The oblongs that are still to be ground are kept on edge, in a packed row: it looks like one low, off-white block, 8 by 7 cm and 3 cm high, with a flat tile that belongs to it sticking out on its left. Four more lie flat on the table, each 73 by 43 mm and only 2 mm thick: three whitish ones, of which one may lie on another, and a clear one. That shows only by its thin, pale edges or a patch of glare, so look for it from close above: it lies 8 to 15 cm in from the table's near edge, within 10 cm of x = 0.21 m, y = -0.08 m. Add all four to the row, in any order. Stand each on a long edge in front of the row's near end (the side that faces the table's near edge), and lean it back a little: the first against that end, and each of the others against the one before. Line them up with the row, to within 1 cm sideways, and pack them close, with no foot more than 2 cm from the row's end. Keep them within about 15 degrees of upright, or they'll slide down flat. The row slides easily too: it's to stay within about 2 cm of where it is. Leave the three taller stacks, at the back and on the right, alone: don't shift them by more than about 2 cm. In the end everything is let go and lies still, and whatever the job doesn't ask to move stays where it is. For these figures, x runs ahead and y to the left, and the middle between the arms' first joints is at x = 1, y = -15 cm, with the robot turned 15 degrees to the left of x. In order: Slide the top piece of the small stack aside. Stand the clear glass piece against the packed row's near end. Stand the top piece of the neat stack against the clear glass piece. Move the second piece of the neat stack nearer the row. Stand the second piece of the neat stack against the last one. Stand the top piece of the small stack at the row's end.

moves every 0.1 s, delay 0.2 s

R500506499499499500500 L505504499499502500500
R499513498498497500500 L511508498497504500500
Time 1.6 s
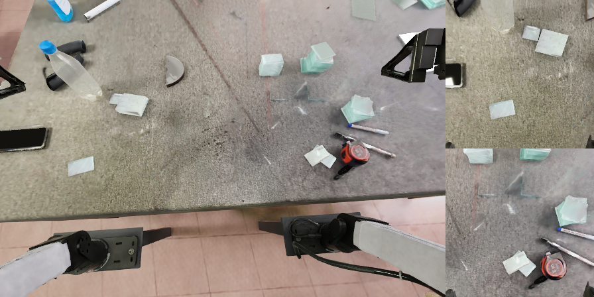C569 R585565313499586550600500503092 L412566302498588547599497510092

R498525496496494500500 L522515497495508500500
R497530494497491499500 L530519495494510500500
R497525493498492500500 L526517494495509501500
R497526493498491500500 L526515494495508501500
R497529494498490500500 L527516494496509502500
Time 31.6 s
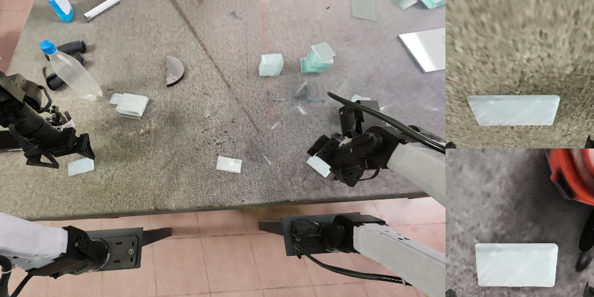C569 R583637291514598513573499431091 L402636292509596474596499529091

R500514503 L502514489497499498500
R500514501 L501513492
R500516497497500499500 L499513498
R500516500 L498516501
R500516498 L499517500
R500515496497500499500 L500518499
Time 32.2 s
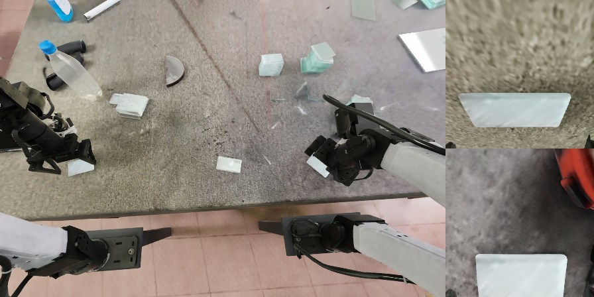C569 R582642293514598514573499432091 L402639288510596472595499530091

R500512494497500499500 L501516499
R501510493496500499500 L501514498
R501512489495500499500 L501512498
R501513487494500499500 L501512499
R501515484493500499500 L501512499498500499500
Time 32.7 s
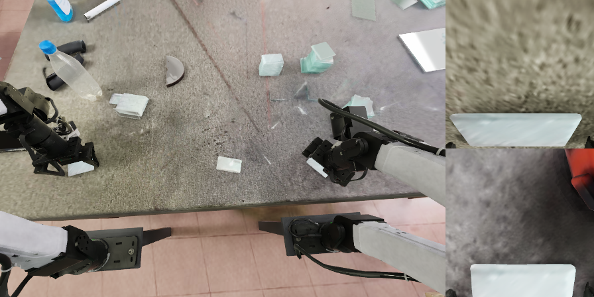C569 R582644293515598514573499432091 L402642287510595472595499530091

R501516483493500499500 L501512499
R501516483493500499500 L501512499
R501515484493500500500 L501512499
R501515484493500500500 L501512499
R501515484493500500500 L501512499
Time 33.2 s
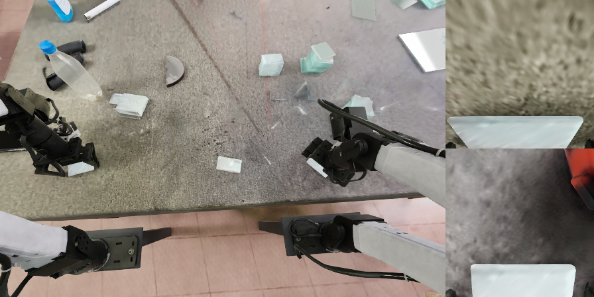C569 R582644293515598515573499432091 L402643287510596472595499530091

R501515484493500500500 L501512499
R501515484493500500500 L501512499
R501515484493500500500 L501512499
R501515484493500500500 L501512499
R501514484493500500500 L501505499
R501514484493500500500 L501498499
R501515484493500500500 L500490502
R501515484493500500500 L498482506
R501515484493500500500 L494485516
R501515484493500500500 L490491525505500502500
R501515484493500500500 L492502521504500501500
R501515484493500500500 L495510515
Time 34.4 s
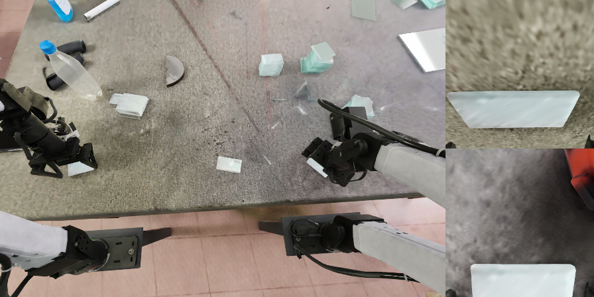C569 R582644293515598515573499432091 L403639287512594469595498530091

R501515484493500500500 L497512510
R501515484493500500500 L497513509
R501515484493500500500 L498513508
R501515484493500500500 L499514507
R501515484493500500500 L500514504
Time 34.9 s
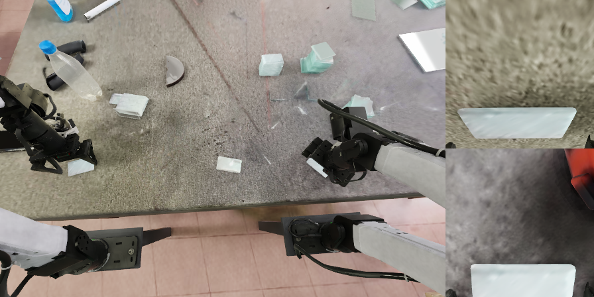C569 R582644293515598515573499432091 L402641289511595470595498530091

R501515484493500500500 L500515503
R501515484493500500500 L501516501
R501515484493500500500 L502514500
R501515484493500500500 L502514500
R501514484493500500500 L502514500
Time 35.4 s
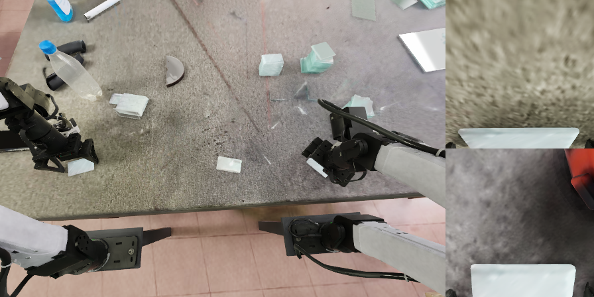C569 R582644293515598515573499432091 L401643290511595471596498529091

R501514484493500500500 L502514500
R501515484493500500500 L502513499
R501515484493500500500 L502514499
R501515484493500500500 L502514500
R501515484493500500500 L502513500
R501515484493500500500 L502513499
R501515484493500500494 L502515500498499499494
R501515484493500500494 L502516500499499498494
R501515484493500500489 L502516499498499499489
R500514483492500500489 L502516499498499499489
R500513482491500500489 L501514501499499499489
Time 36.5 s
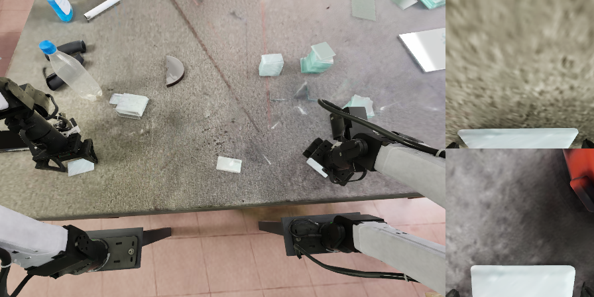C569 R583644293516598515573499432083 L401643290511595472596498529082

R500512483492500501489 L501513499498499499489
R500508484492500501489 L502508499498499499489
R500503483492500501489 L501503499498499499489
R496492484492499501494 L502492500499499499494
R493482489493499501494 L502481503501500500494
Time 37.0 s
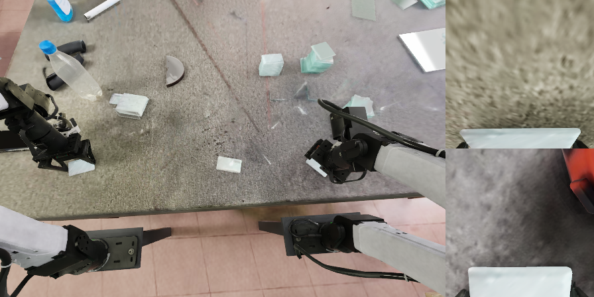C569 R583644292516598514573498431072 L401643290511595472596498529073

R480477504498497501494 L504476510507501502494
R469473519504496501504 L503473521515503504504
R474478521506498501500 L503479520514503504500
R472485518505499501500 L508489519514504503500
R467490517503498501500 L511497517514505503500
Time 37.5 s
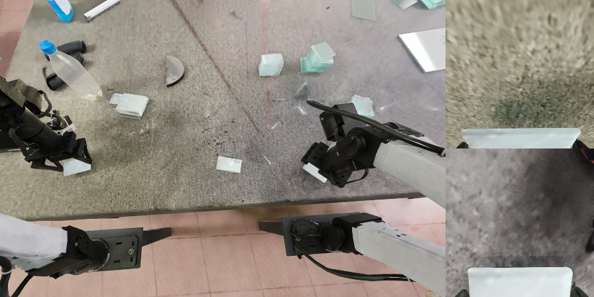C569 R575638289515599507577493437072 L402635290508597477596498528073

R459491518503497501500 L514498516515506502500
R472493515 L512496513511504501500
R471493514502500500500 L513496513512504500500
R467494516502499500500 L514498516514505500500
R458493519503497500500 L516497517516506501500
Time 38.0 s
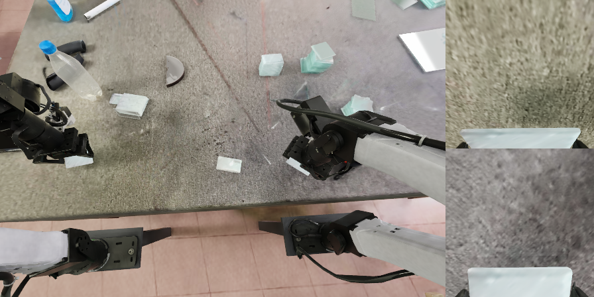C569 R563636292514598510581494442072 L404634294502600492597500523073

R470494515 L514496514512505500500
R469494515503499500500 L514496513512505499500
R465494516502498500500 L514497515514505500500
R457494518502496501500 L517497517516507500500
R469495515502497501500 L515496513512506499500
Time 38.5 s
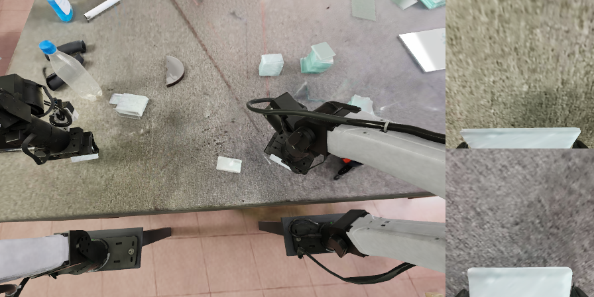C569 R548635296514598512585494448072 L407634299498600510598500518073

R469495514502497500500 L515497513512506499500
R464495515502496500500 L515497515514506499500
R455495517502495501500 L518496516516507499500
R468495513502497500500 L515496512512506498500
R468496513502497500500 L516496512512506498500
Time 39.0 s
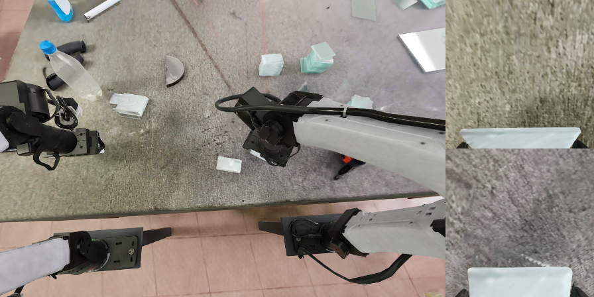C569 R534634301512598514589496454072 L411633303496596528599500513073

R464496514502496500500 L516496515514507499500
R456496517502495500500 L518496516515508499500
R467497513501496500500 L515496512511507498500
R467497513502496500500 L516497511511507498500
R464496514502496500500 L517496514514507498500
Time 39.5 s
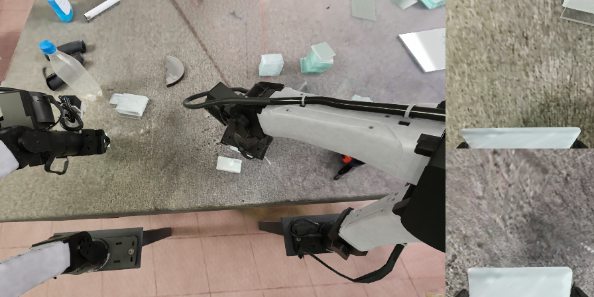C569 R520633304511598516592496461072 L414633307497590544600500507073

R456497516502494501500 L519495515516508498500
R467498512501496500500 L517496510511507498500
R468499512501496500500 L517496510511507498500
R463498513501495500500 L518495513513508498500
R455498515502493501500 L519494514515509497500
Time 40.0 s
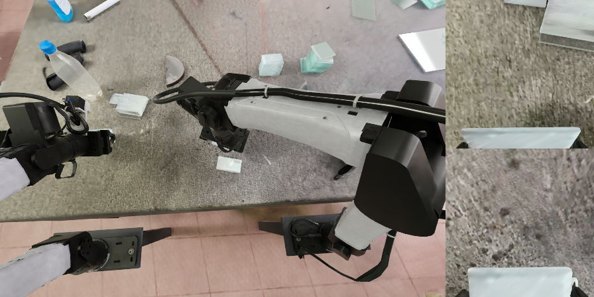C569 R507632308510598517594496466072 L417633310498581559600500502073

R466500511502494500500 L517496510511508497500
R467501511501494500500 L518496510511508497500
R464502513501493499500 L520495513514509497500
R461503515502492500500 L520497512514509497500
R464510511502491500500 L521503510512509497500
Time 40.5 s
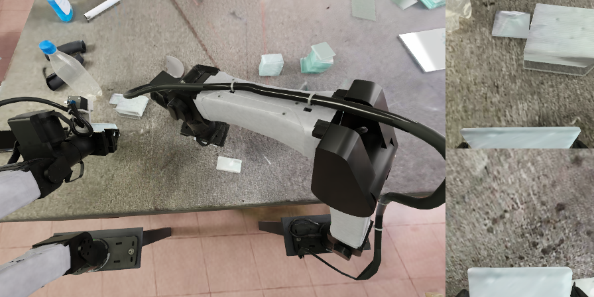C569 R492631312508598518596498471072 L421630316502567574600501497073

R468515510501490500500 L522506510512509496500
R479521508501491499500 L521508512512509496500
R488525505501492498500 L519512510510509495500
R494523504501494499500 L518517511507509495500
R497522502500496498500 L517519512506508495500
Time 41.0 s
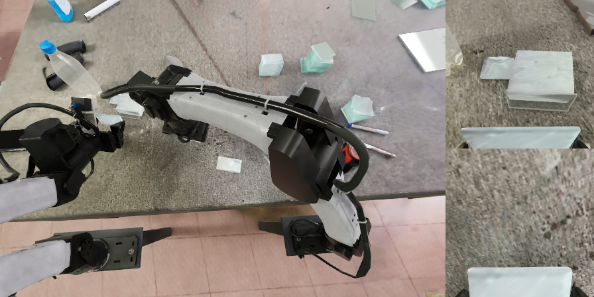C569 R481636315505598520598499479072 L424629322508548588599502490073

R502520499499497496500 L514515508502507496500
R502518499499497497500 L513514507499506496500
R502517499499497497500 L513507512501505497500
R502516499499497497500 L512505515502504497500
R501515500499497497500 L511500518503504497500
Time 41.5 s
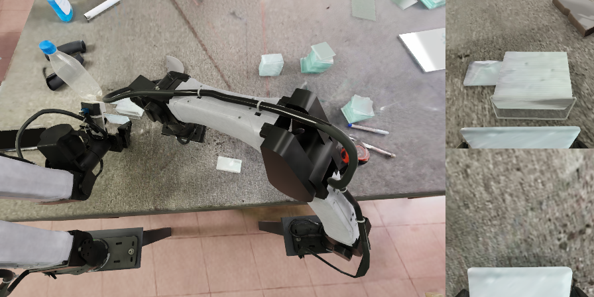C569 R480639315504598521598500481072 L426636324513545589599500486073

R502515499499497497500 L509497519504503498500
R502515499499498497500 L509497519504503498500
R502514499499498497500 L508497517503503498500
R502513500499498497500 L507497516503502498500
R501513500499498497500 L507497516503502499500
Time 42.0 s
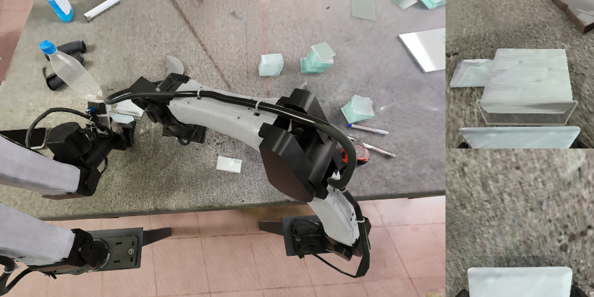C569 R480640315504598521598500481072 L428638327514545588599499485073

R501513500499498497500 L507498514503502499500
R501513500499498497500 L506496513503502499500
R501512500500498498500 L506496512503502499500
R501511500500498498500 L506496511503502499500
R501509500500498498500 L506496511503502499500
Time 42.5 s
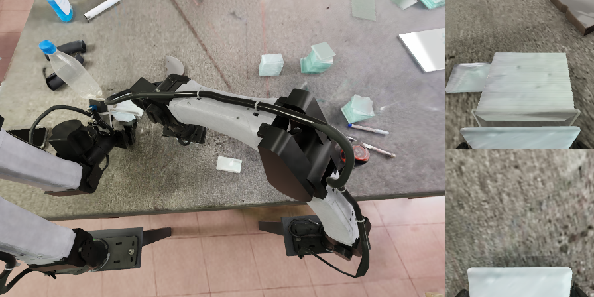C569 R481641315504598520598500481073 L428638328515544589599499484073

R502508499499498498500 L506496510503502499500
R502508499499498498500 L506496510503502499500
R501508499499498498500 L506496510503502499500
R501508499 L506496510503502499500
R501508499 L506496510503502499500
R501508500 L506496510502502499500
R501508500 L506496510502502499500
R501506500 L504497508
R500503500 L504498506
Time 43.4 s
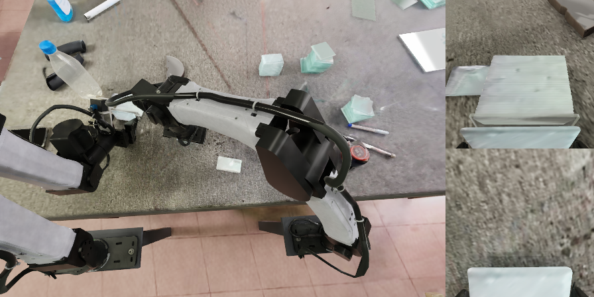C569 R481642315505598520598499482073 L429638330515543589599499483073

R500503500 L504498506
R500503500 L503498506
R500503500 L503498506
R500503500 L503498506
R500503500 L503498506
R500503500 L503498506
R500502500 L503499505
L503501502
L502501501
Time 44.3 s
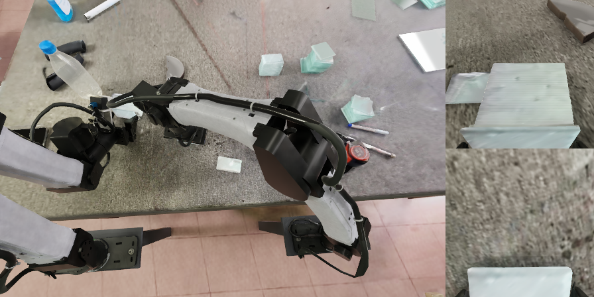C569 R481643315505598520599498483073 L429637331516542589599499483073

L502501500
hold
hold
R500498501501500500520 L501500500500500500520
R499497501501500500520 L501499499500500500520
R499488501501500500512 L500497495497500500511
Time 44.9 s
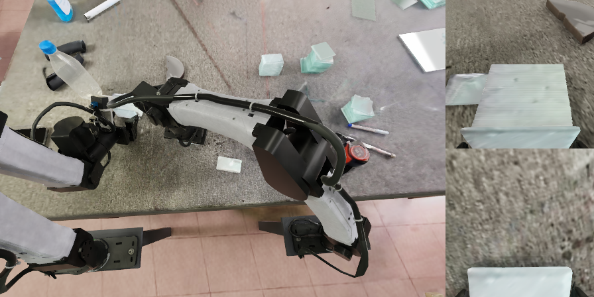C569 R481643315506598520599498483080 L429637331516542589599499483080

R498479501 L499494490494500501500
R498465502 L503484488492500502500
R497455504502500503500 L507476488491500504500
R510455502502500503500 L516477492490500505500
R520456500503500505500 L520476499490500506500
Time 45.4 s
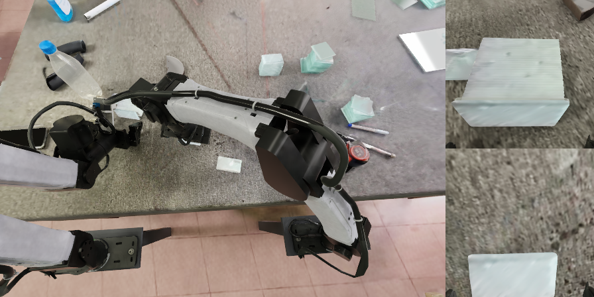C569 R483638314509598518598494483091 L432639324517558579598495482091

R520460499503500505500 L514480504494498505500
R527465498503501505500 L511481505496497504500
R535474498503502504500 L512486503493496504500
R545479496501502502500 L517486502491497504500
R533480500502502503500 L511484506497497503500
